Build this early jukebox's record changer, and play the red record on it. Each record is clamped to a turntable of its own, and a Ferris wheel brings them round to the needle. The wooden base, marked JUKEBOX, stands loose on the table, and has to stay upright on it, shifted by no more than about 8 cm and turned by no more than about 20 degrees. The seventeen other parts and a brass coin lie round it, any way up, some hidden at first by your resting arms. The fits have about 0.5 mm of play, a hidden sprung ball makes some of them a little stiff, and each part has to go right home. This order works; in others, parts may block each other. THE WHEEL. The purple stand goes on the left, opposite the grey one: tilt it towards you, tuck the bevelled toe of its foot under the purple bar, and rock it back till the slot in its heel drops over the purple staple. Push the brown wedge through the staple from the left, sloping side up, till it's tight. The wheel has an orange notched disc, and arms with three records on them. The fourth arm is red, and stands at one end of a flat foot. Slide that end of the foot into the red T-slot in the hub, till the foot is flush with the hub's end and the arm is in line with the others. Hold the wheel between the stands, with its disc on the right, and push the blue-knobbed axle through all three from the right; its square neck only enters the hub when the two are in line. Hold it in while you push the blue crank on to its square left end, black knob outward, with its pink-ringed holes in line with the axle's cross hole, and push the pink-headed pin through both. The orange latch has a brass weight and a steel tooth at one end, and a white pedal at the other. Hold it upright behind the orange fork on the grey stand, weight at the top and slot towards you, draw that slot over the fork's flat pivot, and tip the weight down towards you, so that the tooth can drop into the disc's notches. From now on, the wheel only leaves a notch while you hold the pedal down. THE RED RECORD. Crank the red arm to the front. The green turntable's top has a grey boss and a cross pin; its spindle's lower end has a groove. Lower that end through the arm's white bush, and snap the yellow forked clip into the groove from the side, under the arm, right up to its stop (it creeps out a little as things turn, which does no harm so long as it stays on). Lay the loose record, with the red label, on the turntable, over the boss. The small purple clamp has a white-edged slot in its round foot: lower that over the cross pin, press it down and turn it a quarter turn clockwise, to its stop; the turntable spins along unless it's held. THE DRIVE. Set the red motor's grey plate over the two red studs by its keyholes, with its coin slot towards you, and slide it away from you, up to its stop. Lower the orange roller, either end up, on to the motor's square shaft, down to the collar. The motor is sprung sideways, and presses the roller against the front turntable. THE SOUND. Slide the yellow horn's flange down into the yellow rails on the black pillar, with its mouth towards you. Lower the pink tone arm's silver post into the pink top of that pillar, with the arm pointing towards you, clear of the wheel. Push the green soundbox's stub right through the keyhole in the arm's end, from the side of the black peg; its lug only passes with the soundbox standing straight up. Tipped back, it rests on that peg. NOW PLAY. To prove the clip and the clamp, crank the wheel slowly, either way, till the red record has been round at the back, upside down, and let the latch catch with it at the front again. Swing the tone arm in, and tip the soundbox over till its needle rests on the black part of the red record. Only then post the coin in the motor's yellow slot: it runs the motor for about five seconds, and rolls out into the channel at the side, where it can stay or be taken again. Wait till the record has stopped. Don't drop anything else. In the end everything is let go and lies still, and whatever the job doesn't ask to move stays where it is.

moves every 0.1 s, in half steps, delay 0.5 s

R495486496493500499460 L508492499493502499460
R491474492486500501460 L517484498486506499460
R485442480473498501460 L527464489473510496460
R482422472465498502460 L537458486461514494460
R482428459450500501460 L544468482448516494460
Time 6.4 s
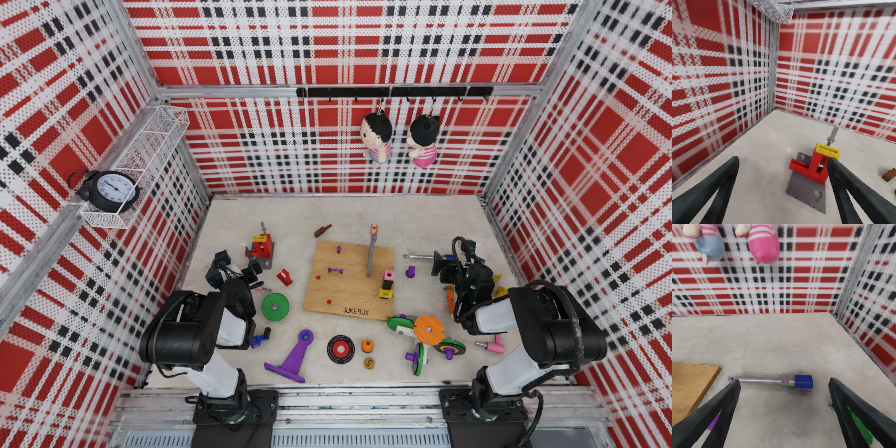C551 R590695375505525597600501495094 L423683369461502592592492539094

R483460442435500501473 L546500476433516494475
R484496432422502500490 L548532470420518496492
R487506422420502499500 L547538461419518495500
R487500419423502499500 L544530456423518496500
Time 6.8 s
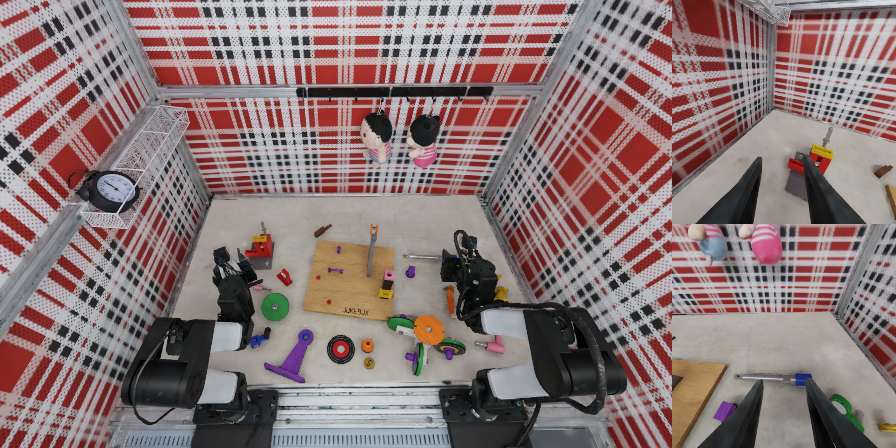C551 R589688374504529596600501496036 L425676367463504593593492537035

R488486417429502498500 L545518452430518494500
R488476420433502499500 L545508449433518494500
R488476420433502499500 L545504449435516493500
R489476416433502499500 L543504448435516493500
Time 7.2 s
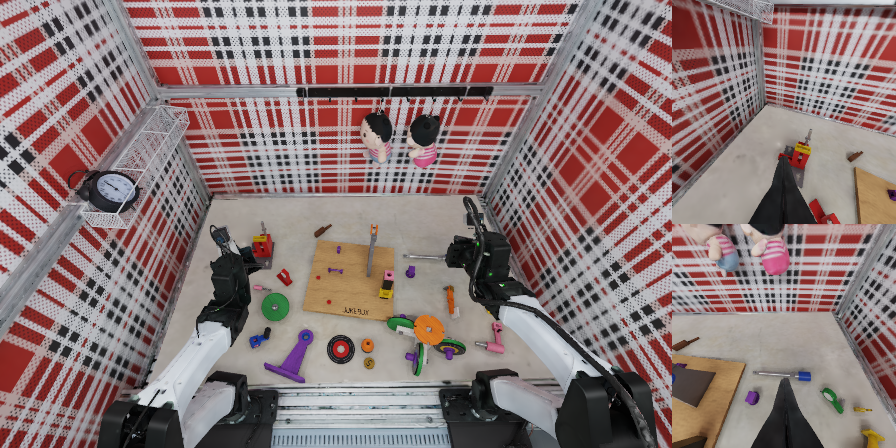C551 R585671370501546589600501498000 L432665366471523593595496531000

R488470415433500499500 L543500445437516492500
R484468412433500499500 L541494443438516493500
R486468413438500500500 L541492443441514493500
R490484421449500499500 L531498450455512494500
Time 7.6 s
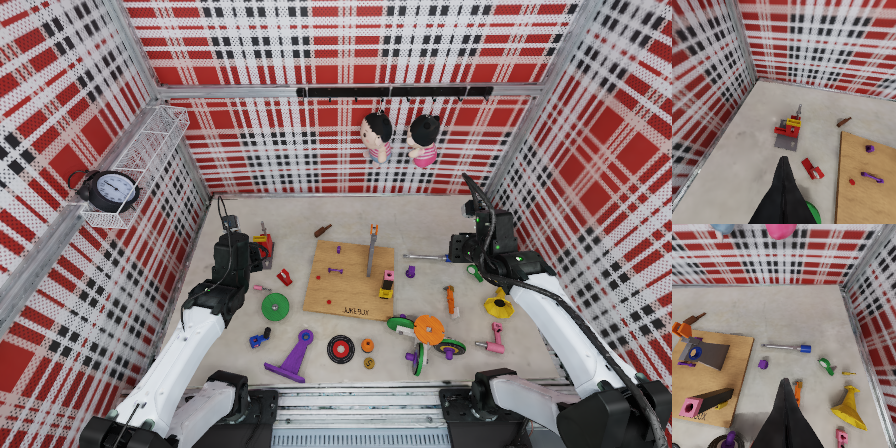C551 R581662362500572570600501499000 L440662361481553583598503520000

R497500435463500498500 L526500449457510496500
R499510450474500500500 L524498449458510497500
R500506469484500500500 L527486458463510495500
R498500483492500501500 L518492466473506496500
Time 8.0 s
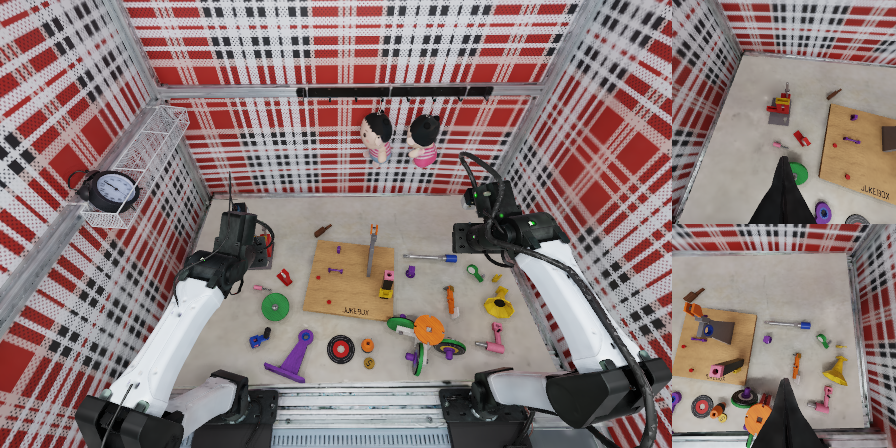C551 R579654356500586552600500498000 L446658358489571569599504512000

R498498490 L514494465474504497500
R498496493 L514494467477504497500
R497496495 L517490473478504495500
R498498496 L516490474480504496500
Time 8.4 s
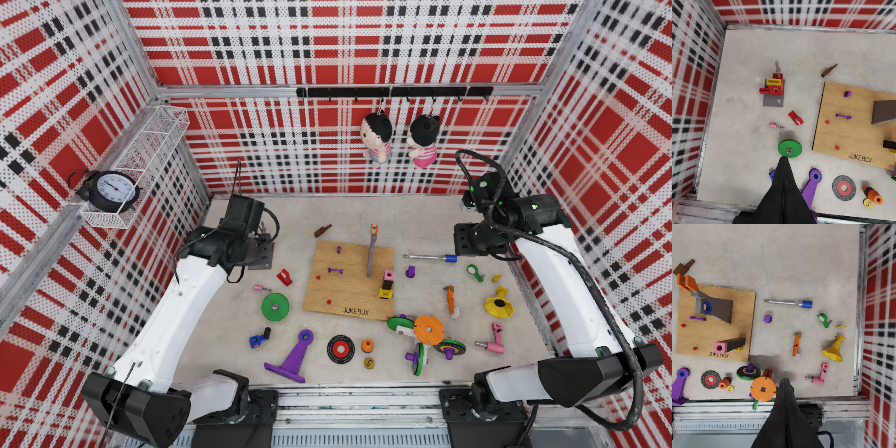C551 R579653349501593537600499499000 L450656354493584555600504506000

L514490473480504496500
L514488473480504496500
L512490476483502496500
L507494479487502497500
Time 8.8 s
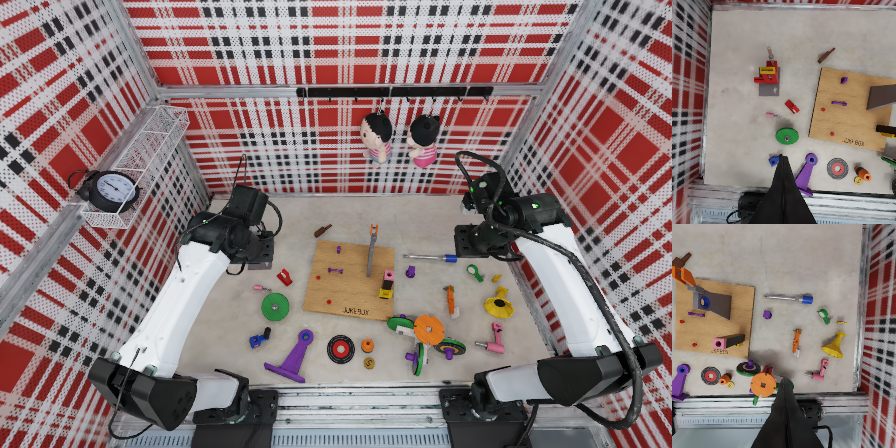C551 R579653348501594535600499499000 L453655351496589545600503502000

L504498483490500500500
L503498484493500499500
L502496488
L503496490
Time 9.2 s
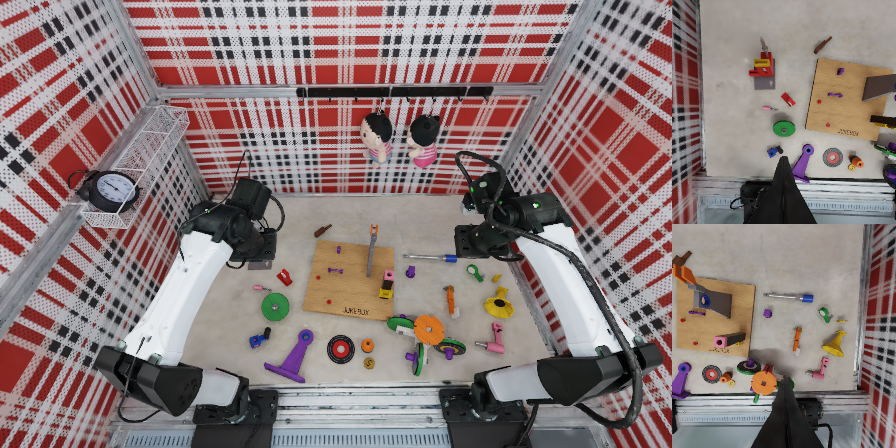C551 R579652347501594534600500499000 L455653349498592539600502500000

L504496493
L502498494
hold
hold
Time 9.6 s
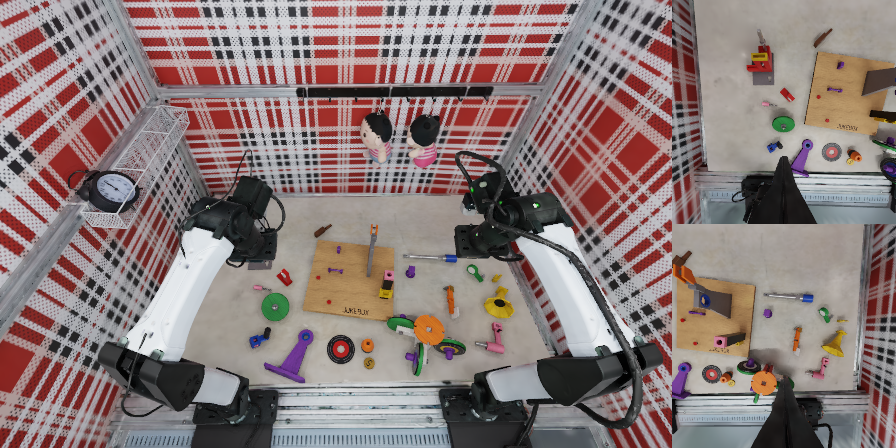C551 R579652347501594534600500499000 L455653348499594535600502499000

hold
hold
hold
L507516498496506502540
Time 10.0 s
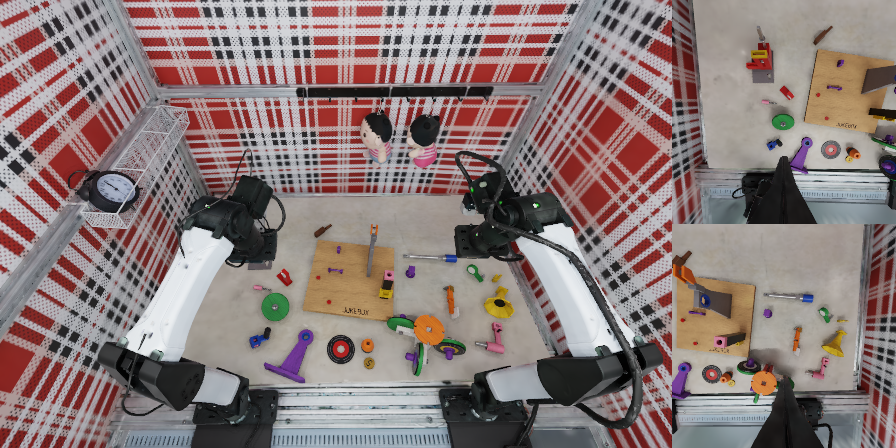C551 R579652347501594534600500499000 L455653347499594534600502499000

L515530491492514504540
L524556481484524507540
L530578473475532511527
L528572476478530511519
L528572479480532509506
L529574477480534509500
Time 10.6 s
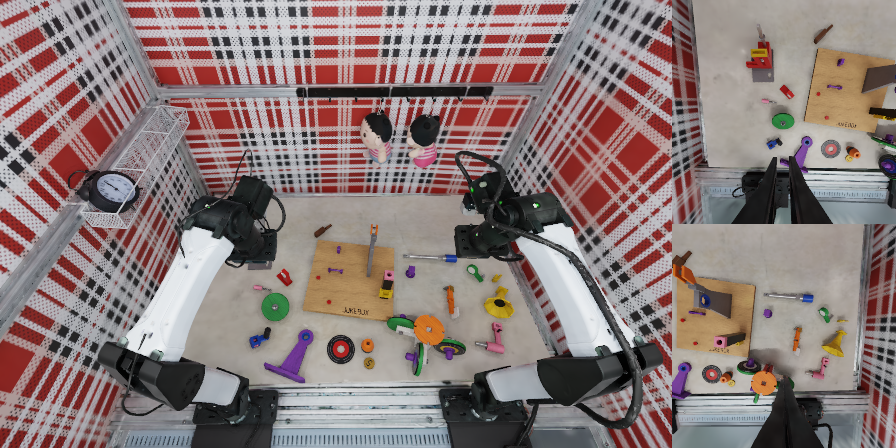C551 R579652347501594534600500499000 L456653347499594534600502499027

L525566479482532509500
L528572476480534509500
L529576475477534509500
L525568476480532509500
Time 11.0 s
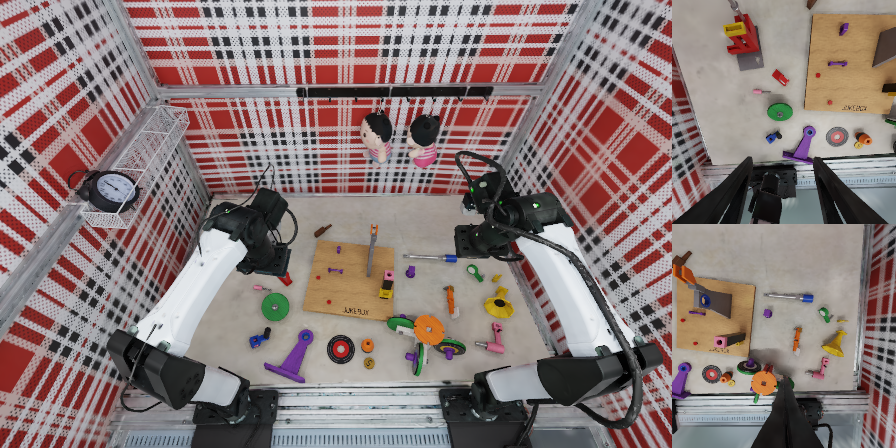C551 R579652347501594534600500499000 L460662342498597522599505486065

L527572473477534509500
L527574470477534509500
L523568472478532508500
L523574469477532509500
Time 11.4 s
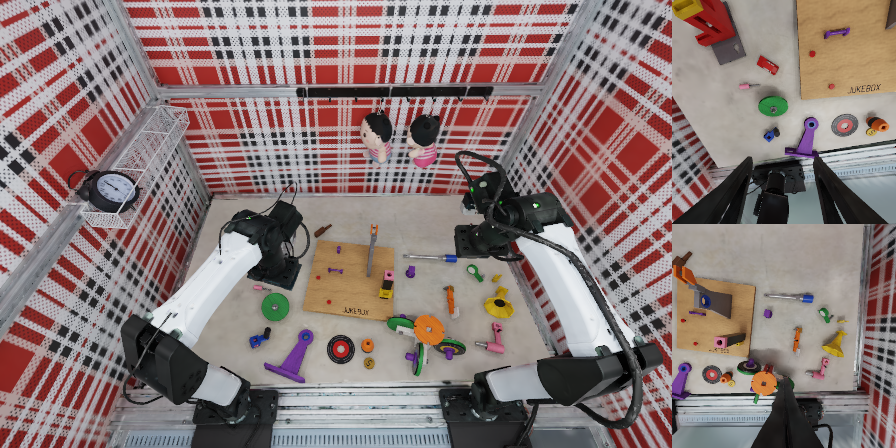C551 R579652347501594535600500499000 L464672339496599513595507471065

L524576468475534508500
L521568468478532508500
L521570465475532508500
L520566467478532508500
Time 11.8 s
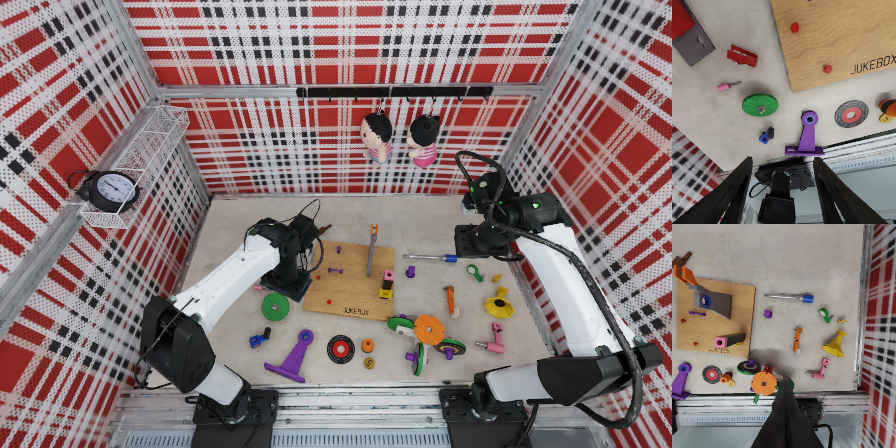C551 R579652347501594535600500499000 L470683335493600502589507456065

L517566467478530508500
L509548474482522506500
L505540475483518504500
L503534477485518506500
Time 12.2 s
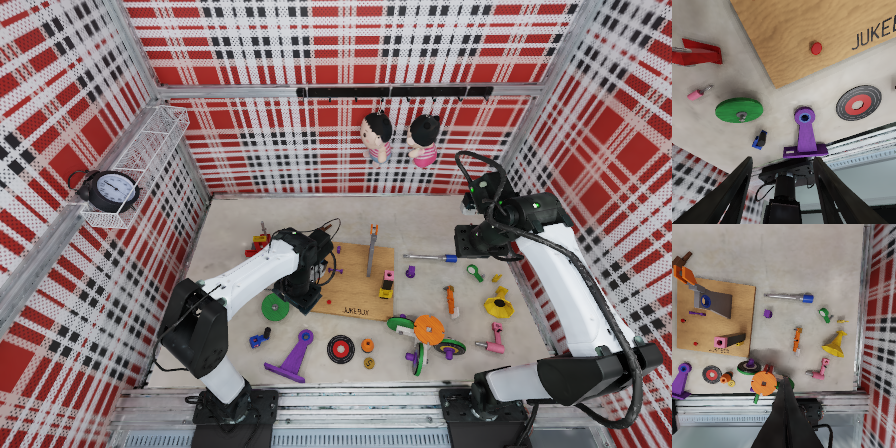C551 R579652347501594535600500499000 L474693332488599492581506442065

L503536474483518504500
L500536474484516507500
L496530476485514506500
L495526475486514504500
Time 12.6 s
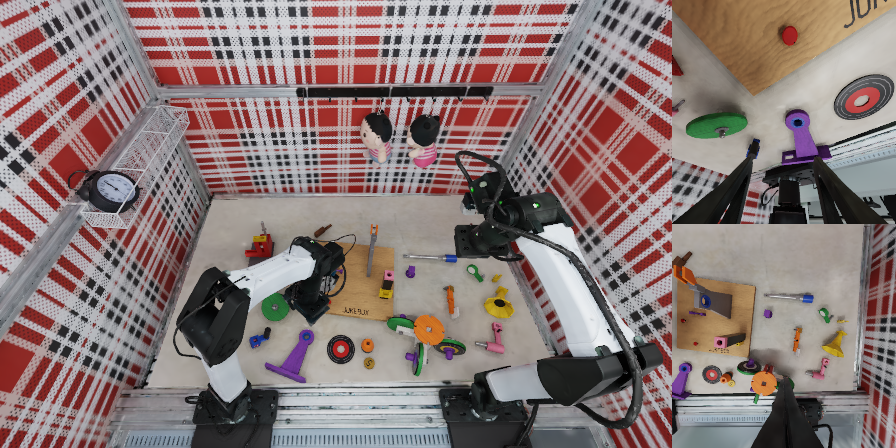C551 R579652347501594535600500499000 L478701329483598486574503432065

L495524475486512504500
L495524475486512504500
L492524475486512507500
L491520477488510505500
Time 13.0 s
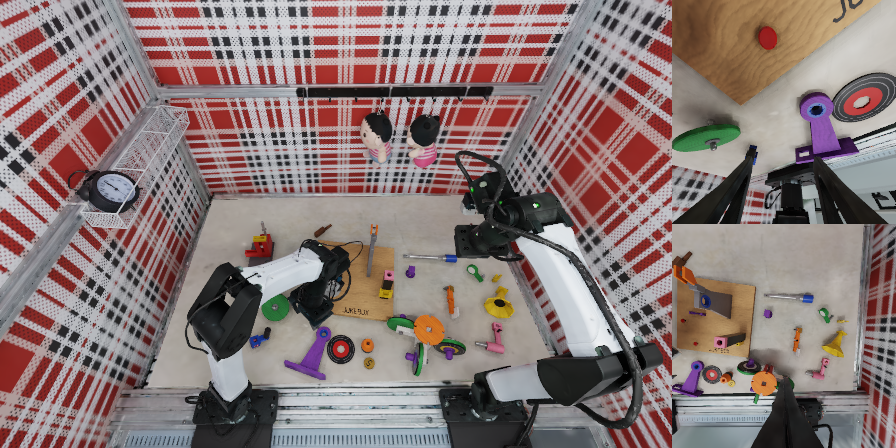C551 R579652347501594535600500499000 L480705328481597483569501428065

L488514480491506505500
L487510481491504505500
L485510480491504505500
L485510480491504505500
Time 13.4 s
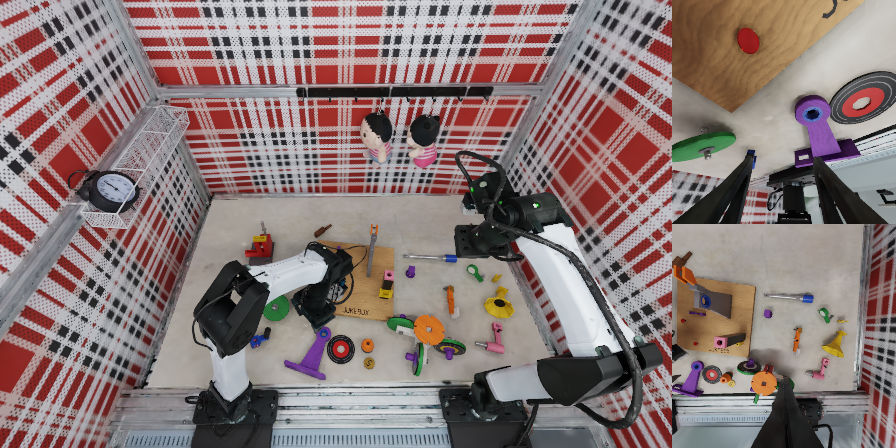C551 R579652347501594535600500499000 L481708327480596481566499425065

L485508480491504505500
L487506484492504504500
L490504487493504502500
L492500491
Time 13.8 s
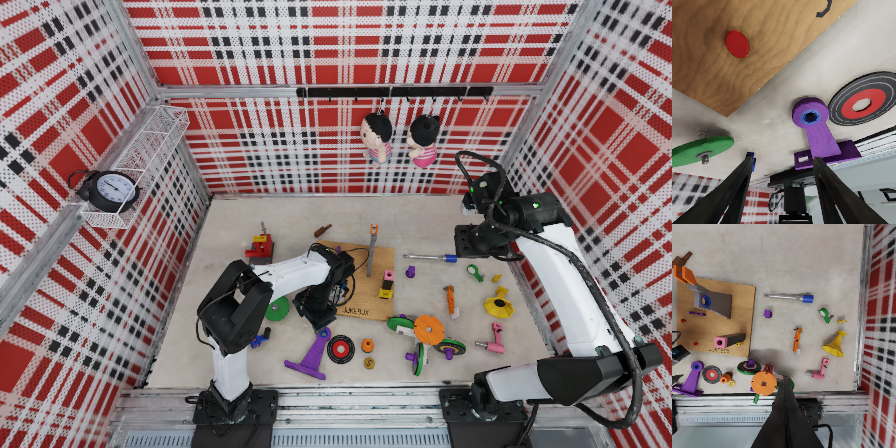C551 R579652347501594535600500499000 L482709326479596481565499424065

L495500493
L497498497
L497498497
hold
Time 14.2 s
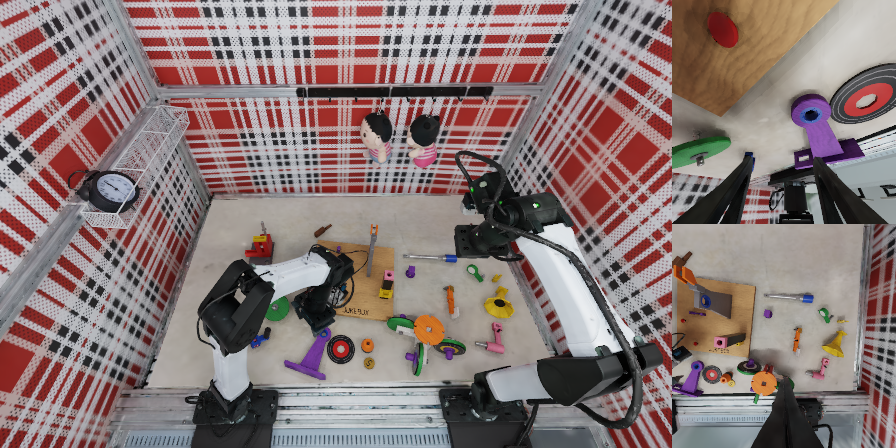C551 R579652347501594535600500499000 L481710325478595479564498423065

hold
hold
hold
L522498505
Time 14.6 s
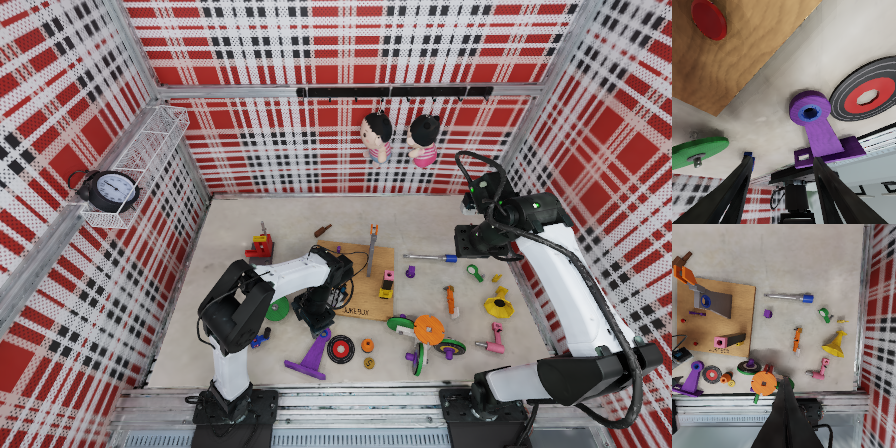C551 R579652347501594535600500499000 L480710324477595478563497422065

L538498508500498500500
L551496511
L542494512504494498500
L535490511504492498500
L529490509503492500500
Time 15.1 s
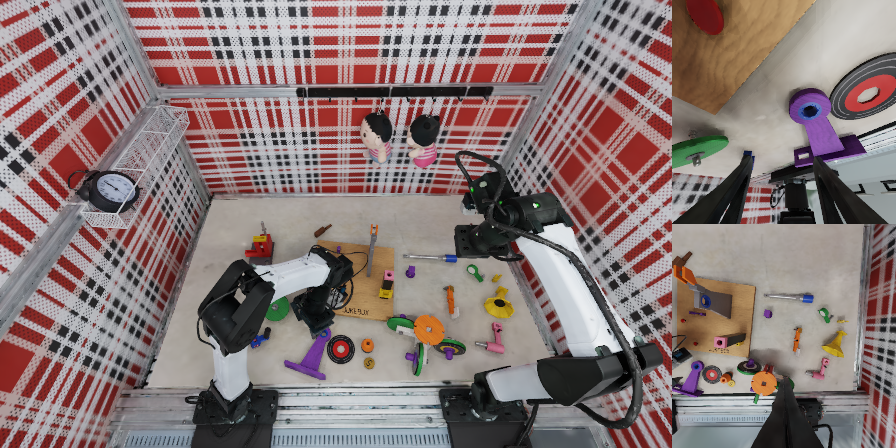C551 R579652347501594535600500499000 L480710324477595477563496422065

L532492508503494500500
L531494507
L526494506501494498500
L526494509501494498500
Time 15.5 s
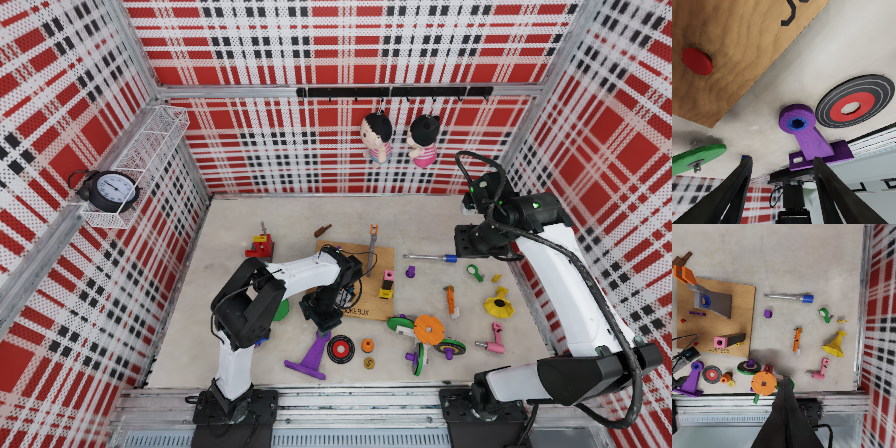C551 R578652347501594535600500499000 L485710324476594477562496421065

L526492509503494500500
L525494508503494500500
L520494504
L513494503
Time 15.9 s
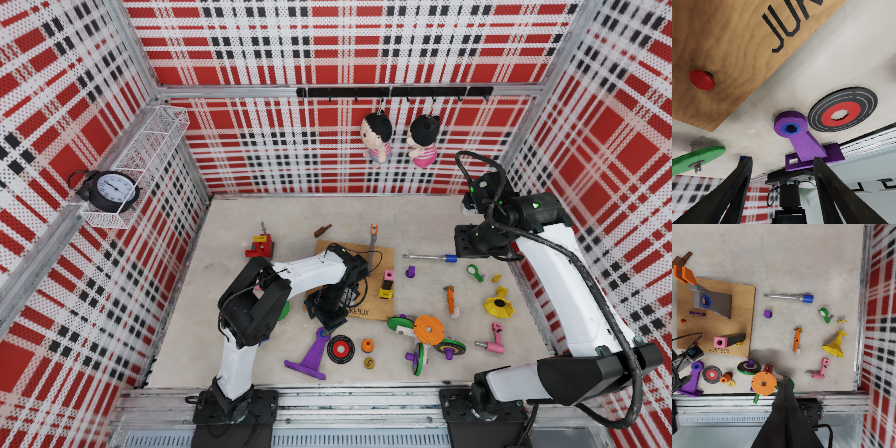C551 R578652347501594535600500499000 L489710325476594476562496422065

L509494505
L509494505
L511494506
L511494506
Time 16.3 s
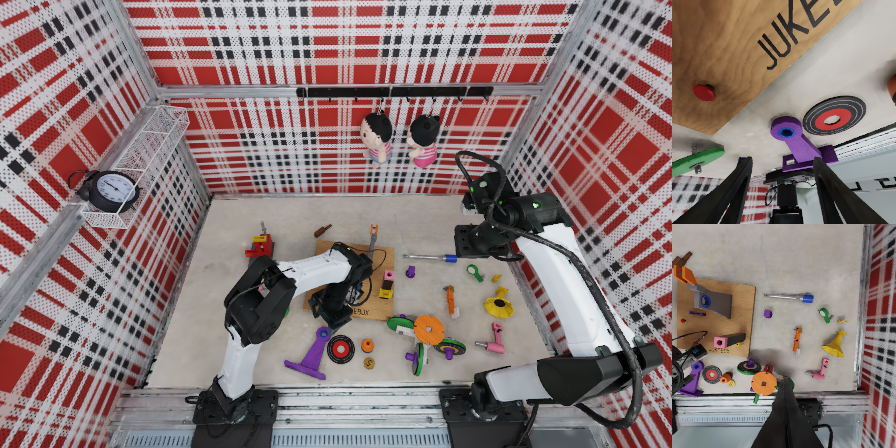C551 R578652347501594535600500499000 L492710326476594476563496423065

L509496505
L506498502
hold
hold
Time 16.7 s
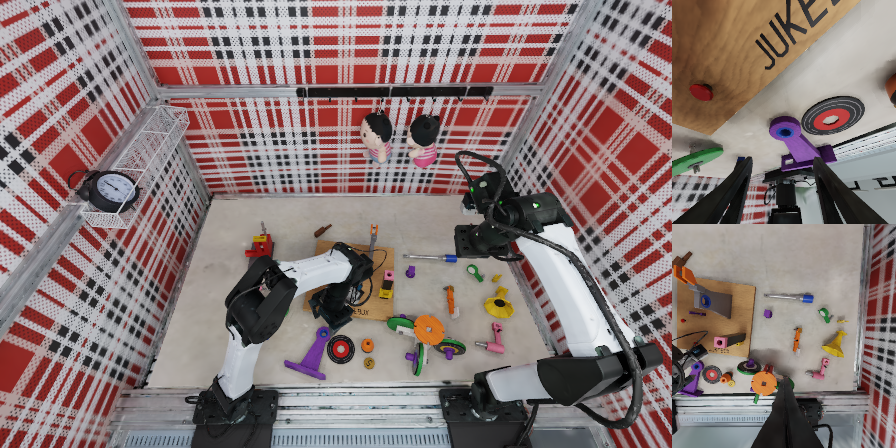C551 R578652347501594535600500499000 L492710325476594475564496423065

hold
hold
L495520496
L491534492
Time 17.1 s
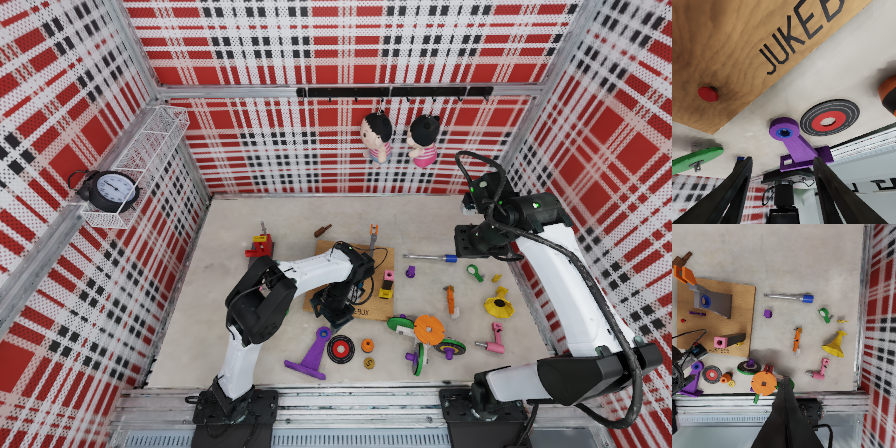C551 R578652347501594535600500499000 L493709326477594476565496424065

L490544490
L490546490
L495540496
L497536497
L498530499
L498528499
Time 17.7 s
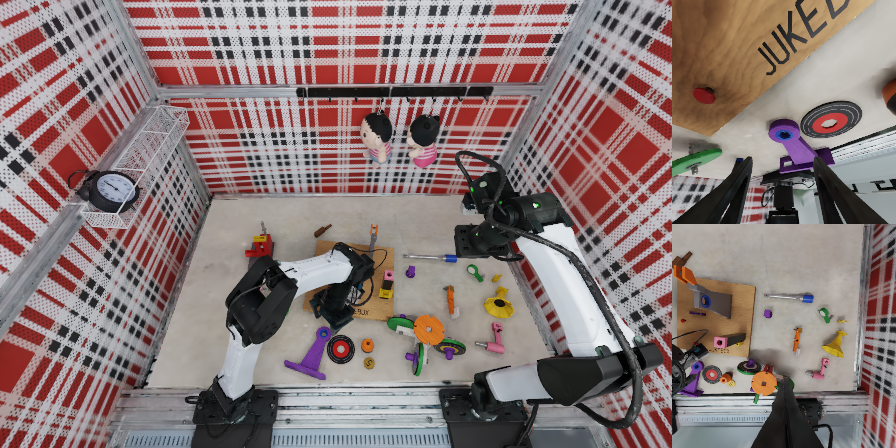C551 R578652347501594535600500499000 L492712325476594475565497424065

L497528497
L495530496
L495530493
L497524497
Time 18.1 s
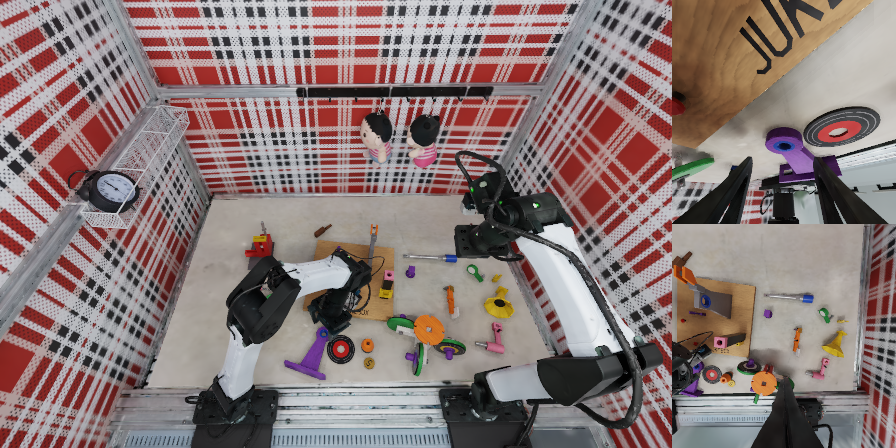C551 R578652347501594535600500499000 L491716324476594475565497424065

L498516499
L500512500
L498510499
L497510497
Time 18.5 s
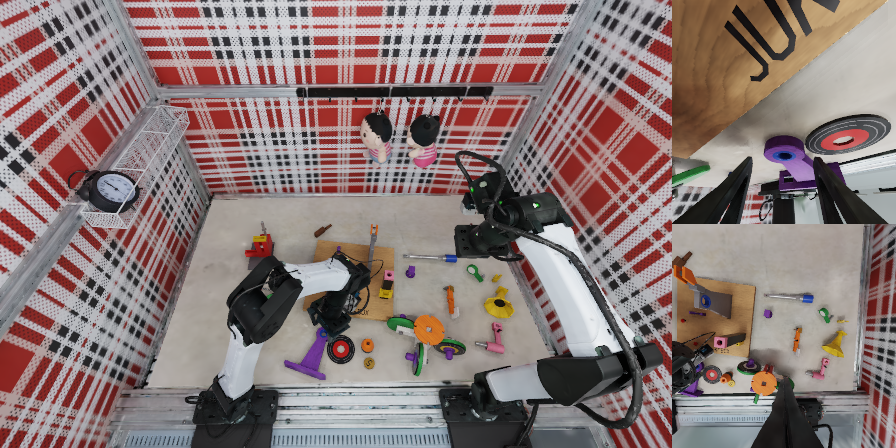C551 R578652347501594535600500499000 L490719323477594476565497424065

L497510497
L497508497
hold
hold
